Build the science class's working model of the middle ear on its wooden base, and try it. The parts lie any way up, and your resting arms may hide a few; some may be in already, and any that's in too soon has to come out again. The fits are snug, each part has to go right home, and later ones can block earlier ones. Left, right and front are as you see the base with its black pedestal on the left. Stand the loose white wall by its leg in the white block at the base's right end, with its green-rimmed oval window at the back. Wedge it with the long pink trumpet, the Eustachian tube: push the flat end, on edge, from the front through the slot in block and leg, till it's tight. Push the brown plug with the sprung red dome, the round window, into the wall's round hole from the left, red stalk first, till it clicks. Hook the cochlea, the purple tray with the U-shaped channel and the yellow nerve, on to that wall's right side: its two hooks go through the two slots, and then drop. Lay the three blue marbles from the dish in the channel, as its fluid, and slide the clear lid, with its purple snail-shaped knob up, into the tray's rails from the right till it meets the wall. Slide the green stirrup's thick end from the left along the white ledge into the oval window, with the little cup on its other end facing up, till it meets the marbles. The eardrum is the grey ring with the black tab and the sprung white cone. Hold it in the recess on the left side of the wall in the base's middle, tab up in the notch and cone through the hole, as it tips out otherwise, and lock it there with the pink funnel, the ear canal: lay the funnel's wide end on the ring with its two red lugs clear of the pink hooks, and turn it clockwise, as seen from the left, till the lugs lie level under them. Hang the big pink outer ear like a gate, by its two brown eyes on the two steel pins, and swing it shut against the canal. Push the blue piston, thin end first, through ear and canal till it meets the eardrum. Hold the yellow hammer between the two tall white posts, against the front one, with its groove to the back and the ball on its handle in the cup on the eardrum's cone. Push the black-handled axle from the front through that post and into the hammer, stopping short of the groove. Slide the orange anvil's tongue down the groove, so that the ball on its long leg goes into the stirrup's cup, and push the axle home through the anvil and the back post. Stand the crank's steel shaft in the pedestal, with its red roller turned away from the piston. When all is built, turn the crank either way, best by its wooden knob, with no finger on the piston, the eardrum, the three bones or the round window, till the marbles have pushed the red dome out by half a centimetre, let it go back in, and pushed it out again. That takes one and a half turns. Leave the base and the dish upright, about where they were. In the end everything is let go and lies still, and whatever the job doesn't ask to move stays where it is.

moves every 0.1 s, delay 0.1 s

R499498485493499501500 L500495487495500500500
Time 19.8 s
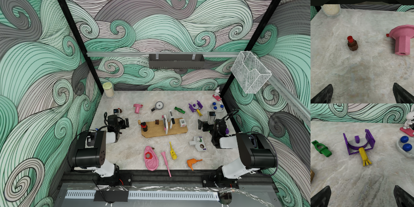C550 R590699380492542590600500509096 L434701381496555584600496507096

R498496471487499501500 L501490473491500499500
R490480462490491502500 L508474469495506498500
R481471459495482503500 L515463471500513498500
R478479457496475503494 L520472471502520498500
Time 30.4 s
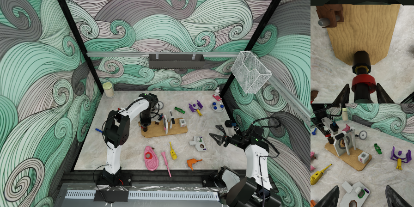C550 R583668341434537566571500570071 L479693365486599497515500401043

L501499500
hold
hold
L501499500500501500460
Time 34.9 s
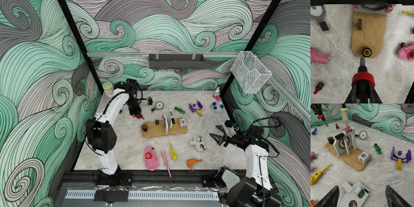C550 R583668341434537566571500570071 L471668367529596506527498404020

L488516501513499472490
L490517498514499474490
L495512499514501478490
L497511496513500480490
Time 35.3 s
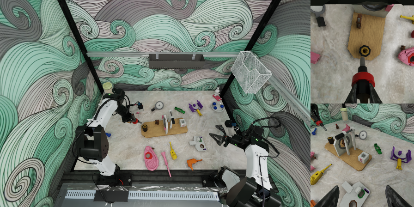C550 R583668341434537566571500570071 L463678362547587511532494406020

L496513493513499481490
L495515488511499483490
L496515484511498483490
L498515483513498482490
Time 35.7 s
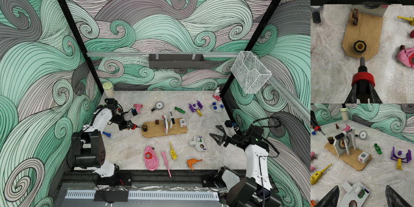C550 R583668341434537566571500570071 L460686357557581515535493407020

L499515481513498482490
L500513479515497481490
L502511479517496480490
L503506483516497483490
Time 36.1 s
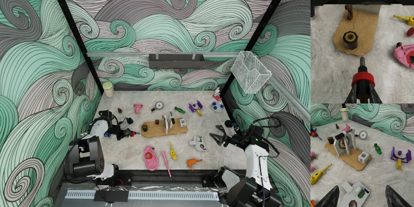C550 R583668341434537566571500570071 L458694348566572523540492409020

L503503486518497485490
L503501489520497487490
L503499491517497489490
L504501496513500491490
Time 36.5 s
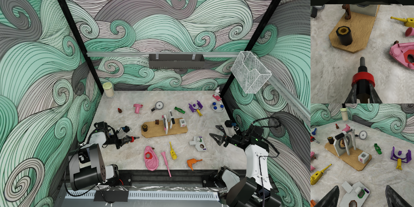C550 R583668341434537566571500570071 L457700339571561534546496411020

L504503502511501493490
L504507502508501494490
L504508499506500494490
L504505500505500494490
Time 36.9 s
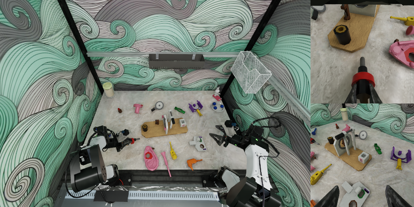C550 R583668341434537566571500570071 L458702339572558537545499411020

L504503500505500494490
L504503500504500494490
L504504498503500494490
L505505497503500494490
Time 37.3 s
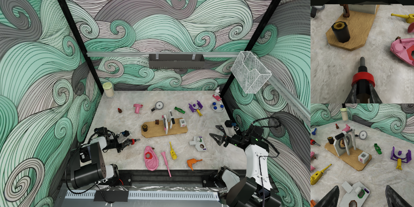C550 R583668341434537566571500570071 L458705339573558537546500411020

L505502498503500494490
L504500498503500494490
L504498499503500494490
L504497498503500494490
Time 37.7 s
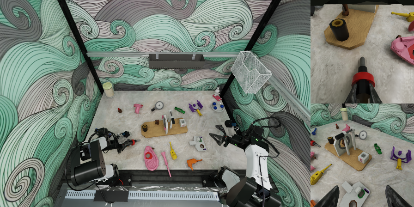C550 R583668341434537566571500570071 L458706339573557537545499411020

L504497498503500495490
L504497498503500495490
L503497499503500495490
L502497500502501496490
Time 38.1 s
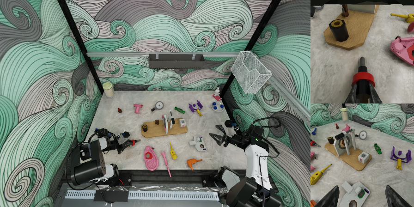C550 R583668341434537566571500570071 L458706338574555538546499411020

L502497500
L501499500
hold
hold
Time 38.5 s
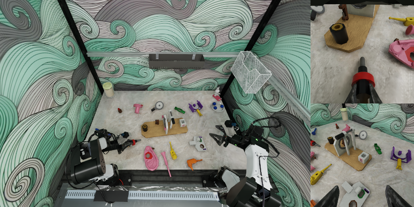C550 R583668341434537566571500570071 L459706338576553538545499411020

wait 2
L500498501
L500497500
L500497501
L500497501
L500497501500500500518
L500497501500500500518
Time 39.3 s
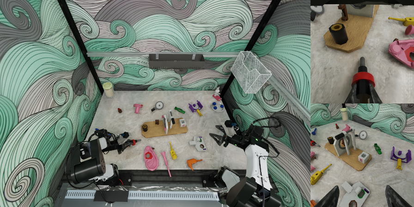C550 R583668341434537566571500570071 L459706338576552538545499411021

L500497501500500500516
hold
hold
hold
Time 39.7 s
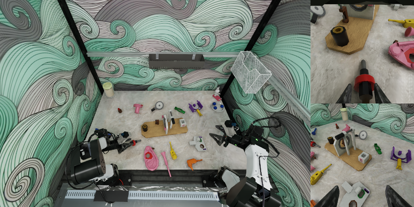C550 R583668341434537566571500570071 L459705339577551538545500411037

hold
hold
hold
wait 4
L497500497
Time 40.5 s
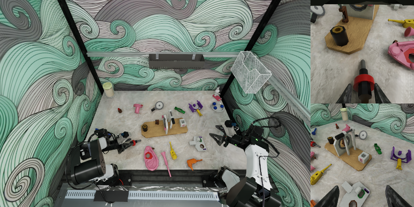C550 R583668341434537566571500570071 L459705338577552538545499411037

L496498495
L495496494
L494496494
L495496492500502500500
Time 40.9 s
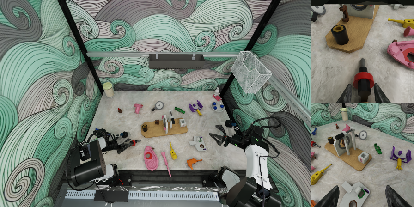C550 R583668341434537566571500570071 L458704338576552538546499411037

L496496490
L495494487499504499500
L494492483499504498500
L484488486499502499500
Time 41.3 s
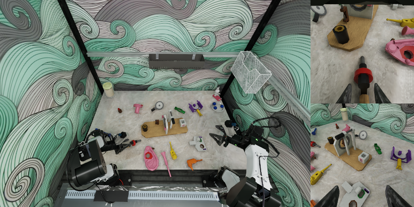C550 R583668341434537566571500570071 L455701336576553538545500410037

L475486487499499500500
R498503502493501500500 L481479496496493496500
R496507504486502501500 L493474503492488492500
R495508506482503501500 L504467506494487491516
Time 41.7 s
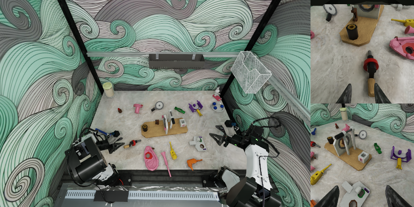C550 R583668342435539565571503570071 L446696337573553544551500414037

R494508507480504501500 L505459511498485490516
R495508507480505500500 L505457514501486490509
R494507508480506499500 L507455513503488488508
R493506509479506499500 L508454511505490488507
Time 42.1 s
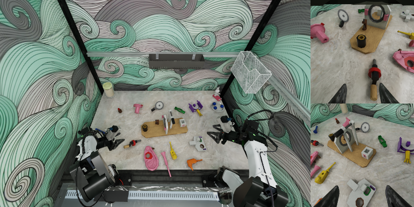C550 R580670344435550557572516568071 L447684340567550554562500422056

R494506508481506499500 L508458509506492488500
R493505510479508497493 L509459507507494489500
R490505511477510496493 L510460505507496490500
R485502514476513494489 L507469504506497492500
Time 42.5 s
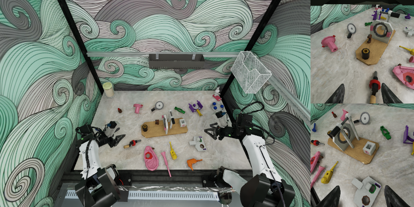C550 R576670347437561548574527562064 L449672341566542562569500427059

R484502516476516493493 L504479504504499494500
R482501517477520492489 L502490504502500495500
R481501519479523490492 L502494503502501496500
R477499518483523490488 L502494503503501497500
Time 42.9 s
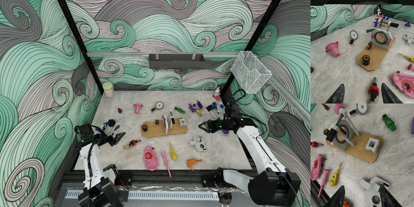C550 R568670351445573540580533550052 L450668342565539565570500429059

R474497518487522491492 L502495503503502498500
R480498515491520492495 L501496502502502498500
R477498513495518494500 L501498501
R473498511497517494500
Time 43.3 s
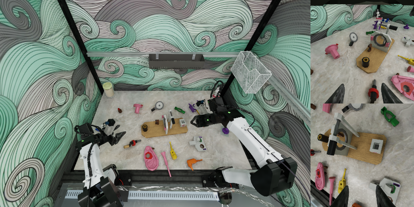C550 R557668355456582536588531535041 L450667342567537565570499428059

R466497510499516495500
R477496511500513496500
R479497511502513497500
R479497510504512498500
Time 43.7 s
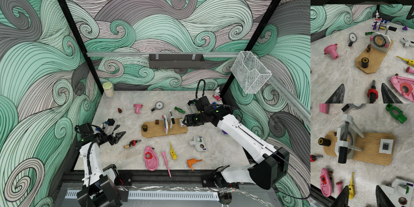C550 R545668355464586536593529525041 L450667342568536564569498428059

R475497508505511499500
R475497508505509500500
R484495511505509500500
R487494512506508500500
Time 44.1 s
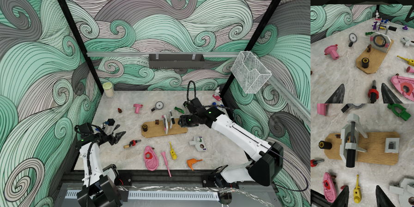C550 R538670354467587537594527520041 L450667342568536564569499428059

R488494510506507500500
R487495509506505501500
R488495509506505501500
R489495509506505501500
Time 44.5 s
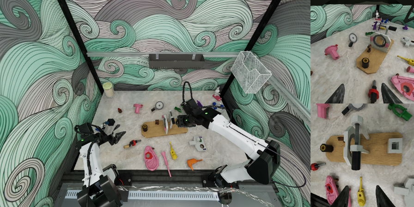C550 R535670354469586540595526517041 L450667342568536564569499428059

R488495509506504500500
R488496508506504500500
R490496509506504500500
R493495510505503501500
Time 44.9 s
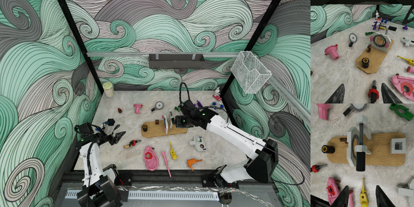C550 R532670354470586541595526515041 L450667342568536564569499428059

R496494510505503501500
R497494510505503501500
R497494509505502500500
R497495509505502500500
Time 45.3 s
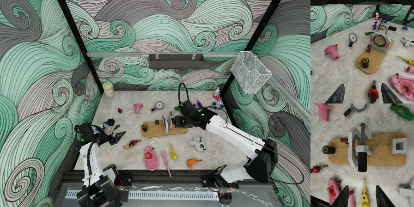C550 R531670354470586542595526515041 L450667342568536564569499428059

R497495508504502500500
R497497505
R498498503
hold
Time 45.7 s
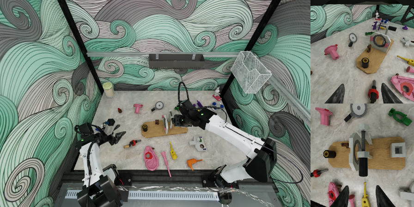C550 R531669356471584546596526514041 L450667342568536564569499428059

hold
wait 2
R498506504
R496511509501500501500
R496511509
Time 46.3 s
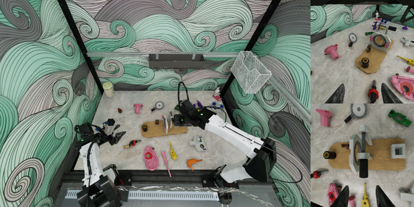C550 R530669358471584546596526514041 L450667342568536564569499428059

R498514507
R500518504
R501522503497500499500
R502520502497499498500
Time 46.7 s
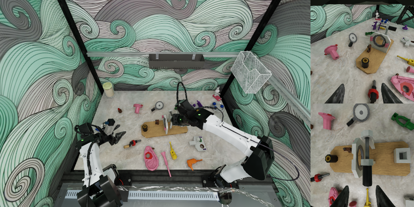C550 R528671360469582548595527514041 L450667342568536564569499428059

R502517502497499499500
R502516502
R502517501
R502519501497499498500
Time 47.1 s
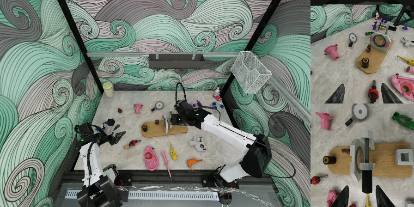C550 R527673362470582548595527514041 L450667342568536564569499428059

R502520500497499498500
R502517500497499498500
R504514498
R504511498
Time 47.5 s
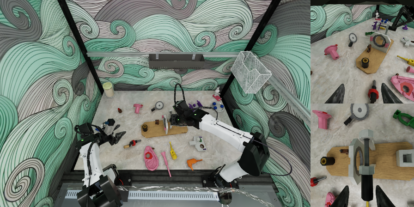C550 R527676362470583547595527513041 L450667342568536564569499428059

R505510497
R505510497
R505510497
R504509497
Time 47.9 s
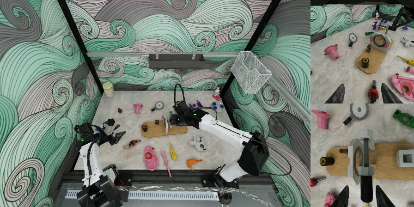C550 R527677362471583547596526513041 L450667342568536564569499428059

R502506497
R500503498
hold
hold
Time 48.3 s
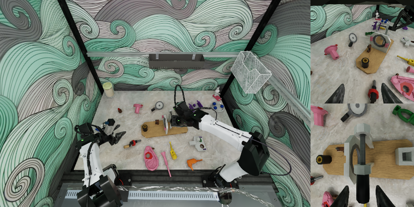C550 R528678362471584545596526514041 L450667342568536564569499428059

hold
R500500500500500500460
R500500500500500500460
R500500500500500501482
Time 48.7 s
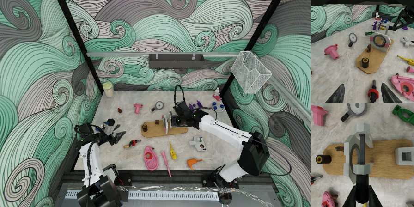C550 R528678362471584545596525514018 L450667342568536564569499428059

R500499500501500501482
R499499500501500501482
hold
hold
hold
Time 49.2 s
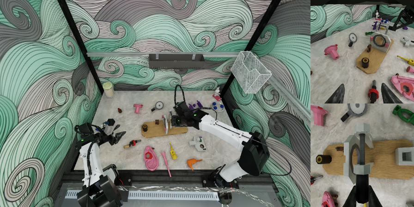C550 R528678362471584546596526514018 L450667342568536564569499428059

hold
R500500496500499500490
R500501492
R500501492
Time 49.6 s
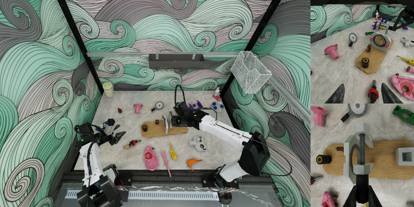C550 R528679362470584546595526514018 L450667342568536564569499428059

R502501490498500499490
R503501487497499498490
R503501487497499498490
R503501484497499498490
R504502481497499498490
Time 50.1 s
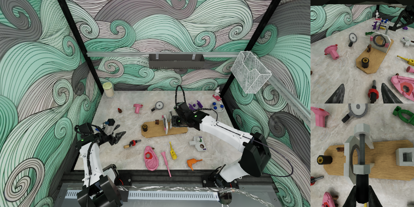C550 R528679362470583547595527514018 L450667342568536564569499428059

R504502481496499498490
R504502481496499497490
R504502483496499497490
R504502483495499497490
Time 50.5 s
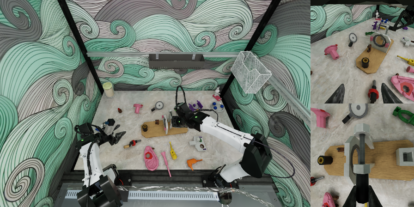C550 R528678361469582548595528514018 L450667342568536564569499428059

R504502483495498497490
R504502483495498497490
R504502483495499497490
R504502487496499498490
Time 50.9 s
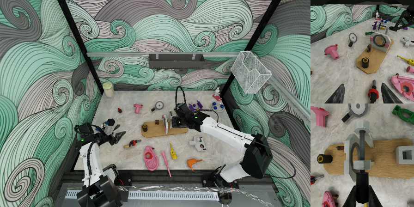C550 R528678358471584546596526514018 L450667342568536564569499428059

R502502496
R501503501
R500503502
R500503502
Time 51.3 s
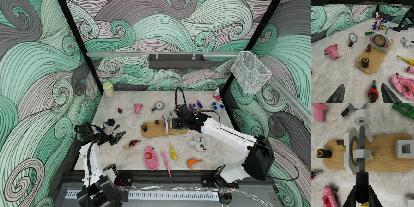C550 R529678357471584545596526514018 L450667342568536564569499428059

R500503502
R500502501
R500502501
R499502501
R499502500
R499502500
R499502500
R499502496
R500502492
R501502489
R503502486501501500490
R504502483
R504501480
R504501481
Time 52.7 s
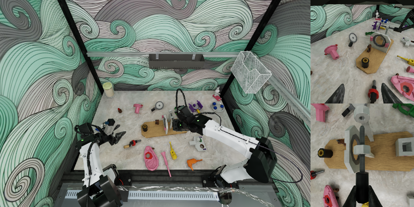C550 R529678354470583547595527513018 L450667342568536564569499428059

R505501481
R505500480500500498490
R505500480
R505500480
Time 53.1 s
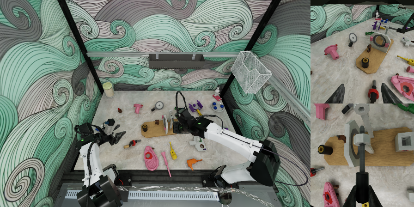C550 R529678350470583547595527513018 L450667342568536564569499428059

R505500481501500499490
R505499481
R505499481
R505499479
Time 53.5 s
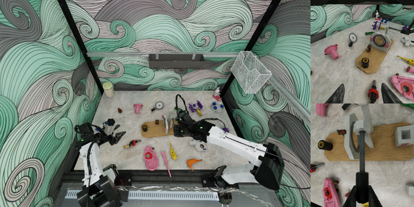C550 R530679346470583547595527513018 L450667342568536564569499428059

R506499475
R518501487502498497490
R530497507506497496490
R539496521508498496490
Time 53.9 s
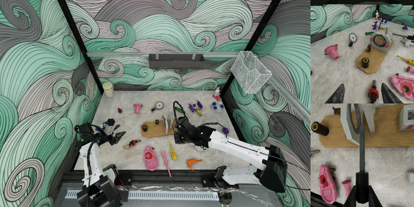C550 R534684337471587540596524516018 L450667342568536564569499428059

R541498525509497496490
R536498523509495496490
R534497524510494496490
R533495527511495497490
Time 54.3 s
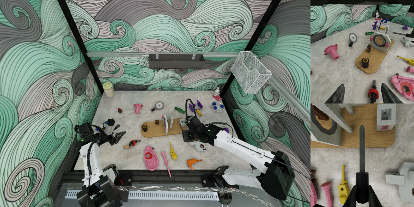C550 R546688341476589538597519516018 L450667342568536564569499428059

R533495528511495497490
R534495528511496497490
R534495529512496496490
R535496530512497496490
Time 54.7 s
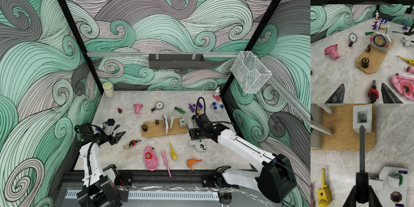C550 R559693346479590538597516517018 L450667342568536564569499428059

R523492525511497496490
R524494525511497496490
R528497527510498495490
R537501529509499494490
